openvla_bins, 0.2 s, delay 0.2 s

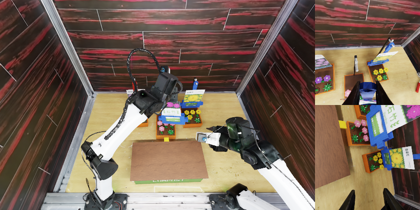R 231 132 715, -38 -7 92, 14 -99 -2, 44. L 55 -70 730, 27 -31 91, 96 3 -28, 26. Camera 914, 0 -63 -78

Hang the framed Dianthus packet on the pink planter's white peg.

139 126 131 121 137 154 120 126 129 127 147 115 123 40
